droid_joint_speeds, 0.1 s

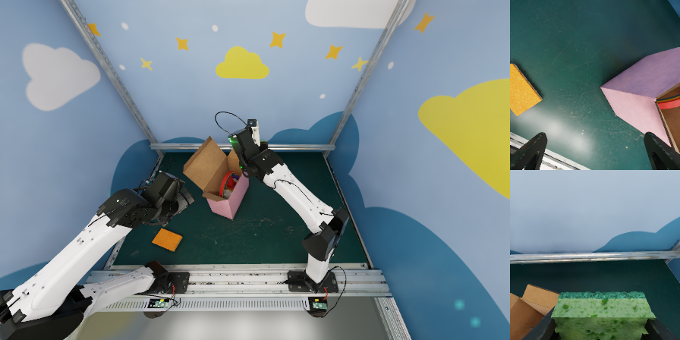R joints 43 106 117 -45 46 20, 438 -71 362, 91 -15 -40, -12 -99 11, 61. L joints -34 65 75 -75 -16 -72, 225 216 242, 49 2 -87, 59 -74 32, 92. Camera -52 -56 800, 63 -2 -78, -1 -100 2

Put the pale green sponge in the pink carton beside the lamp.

[0.24, 0.43, 0.27, 0.57, 0.55, -0.08, 0.35, 0.71, -0.02, -0.35, 0.22, 0.30, 0.24, 0.00]
